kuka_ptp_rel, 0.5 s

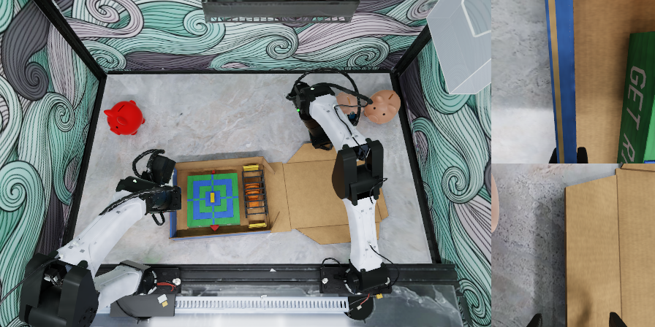R joints 16 144 125 -86 27 103, 432 -264 44, -9 -50 -86, -99 -6 14, 44. L joints -16 80 44 -47 -2 -21, 227 240 49, 12 0 -99, 7 -100 0, 9. Camera 39 10 893, 35 0 -94, 0 -100 0

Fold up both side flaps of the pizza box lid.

R: PTP_REL {A1 -0.03, A2 2.15, A3 1.57, A4 -0.99, A5 -0.18, A6 -0.10}
R: GRIP(44.9)
L: GRIP(0.0)
